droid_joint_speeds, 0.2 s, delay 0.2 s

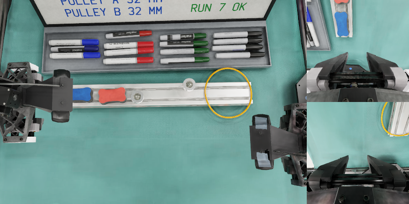R joints 31 -19 46 1 64 31, -116 -280 123, 1 -2 -100, 100 -1 1, 46. L joints -12 -22 46 3 65 -14, -34 253 134, 3 -3 -100, -100 -3 -3, 44. Camera -130 1 681, 20 0 -98, 0 -100 -1

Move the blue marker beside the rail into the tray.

[0.00, 0.00, 0.00, 0.00, 0.00, 0.00, 0.30, -0.16, 0.01, 0.00, -0.03, -0.02, -0.16, 0.30]
